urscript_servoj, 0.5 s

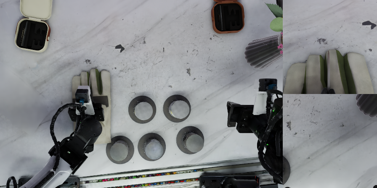R joints -1 63 54 -51 -2 1, 274 -298 161, 49 3 -87, -2 -100 -5, 85. L joints -38 89 21 32 -33 -21, 318 165 49, 86 1 -51, 0 -100 -1, 2. Camera 274 12 865, 5 -2 -100, -1 -100 2
servoj([-0.0163, 1.1029, 0.9416, -0.8872, -0.0405, 0.0248]) # right
rq_move(25) # right
servoj([-0.6622, 1.5619, 0.3672, 0.5529, -0.5801, -0.3637]) # left
rq_move(249) # left

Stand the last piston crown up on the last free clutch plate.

servoj([-0.0209, 1.0864, 0.9415, -0.8249, -0.0152, -0.0080]) # right
rq_move(22) # right
servoj([-0.6738, 1.5655, 0.3626, 0.5802, -0.6072, -0.3802]) # left
rq_move(255) # left
